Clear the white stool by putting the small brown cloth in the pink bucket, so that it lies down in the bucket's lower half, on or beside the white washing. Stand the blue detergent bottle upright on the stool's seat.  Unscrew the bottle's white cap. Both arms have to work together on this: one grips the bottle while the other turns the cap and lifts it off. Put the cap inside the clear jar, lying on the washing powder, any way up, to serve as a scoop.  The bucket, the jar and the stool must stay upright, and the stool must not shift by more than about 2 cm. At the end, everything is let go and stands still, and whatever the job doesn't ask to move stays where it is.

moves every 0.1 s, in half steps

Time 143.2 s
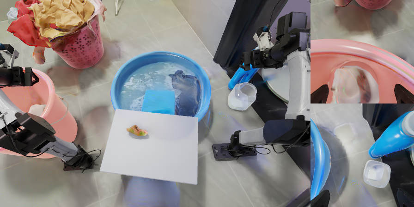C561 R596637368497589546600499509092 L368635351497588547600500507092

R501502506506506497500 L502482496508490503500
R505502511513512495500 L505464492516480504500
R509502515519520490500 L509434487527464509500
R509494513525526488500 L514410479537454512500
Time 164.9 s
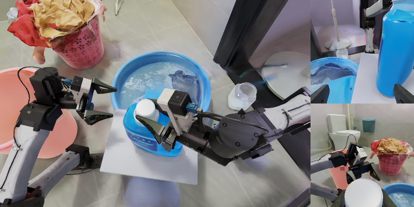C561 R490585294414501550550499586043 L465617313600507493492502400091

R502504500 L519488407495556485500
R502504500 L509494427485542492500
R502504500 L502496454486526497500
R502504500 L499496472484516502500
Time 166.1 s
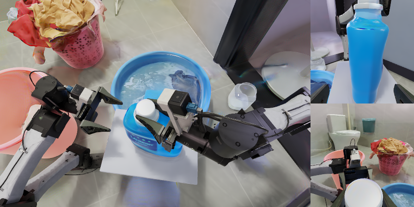C561 R490585294414501550550499586043 L468616302595500470470498405091

R502504500
R502504500
R502504500
R502504500
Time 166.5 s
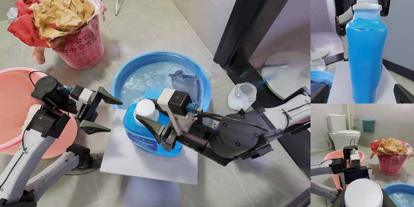C561 R490585294414501550550499586043 L468616302595500470470499405091

R502504500
L517500492500504500500
L536500483500508500500
L556500479500508500500
L570500487500502500500
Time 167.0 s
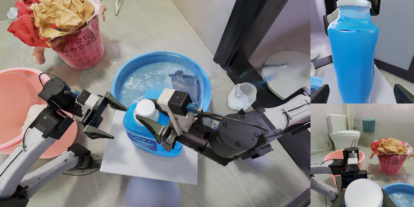C561 R490585294414501550550499586043 L473616295591500459459498409091

R502504500 L573498495502494500500
R502504500 L570494501504488498500
L556490507504486498500
L540486506506488497500
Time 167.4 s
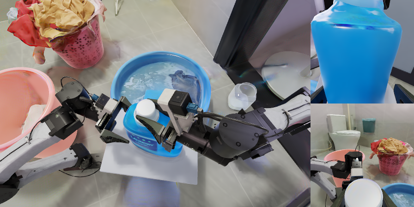C561 R490585294414501550550499586043 L483619293592502460460495408091

L522480506507492495460
L511476507507492495460
R502504502 L502476500507498495460
R502504502 L502476500507500495460
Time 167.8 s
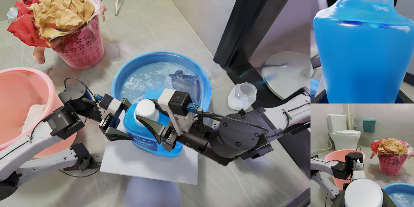C561 R490585294413501550550499587043 L485619294593502463463495407076

L502476498507500495460
L502476498507500495490
L502476498507500495490
L500476498507500495490
